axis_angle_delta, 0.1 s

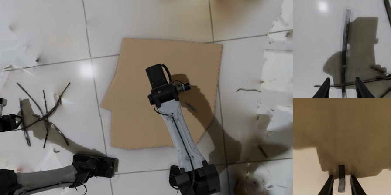R 372 -44 22, -1 1 -100, -94 -34 0, 29. L 172 604 36, 0 1 -100, 25 -97 -1, 44. Camera 397 -13 746, -8 4 -100, 11 -99 -5

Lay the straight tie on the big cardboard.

right rotation: -0.87 -0.28 0.41 0.1; gripper: 2.8
left position: -0.4 -0.7 -1.7; rotation: -0.86 0.52 0.00 1.9; gripper: 4.4
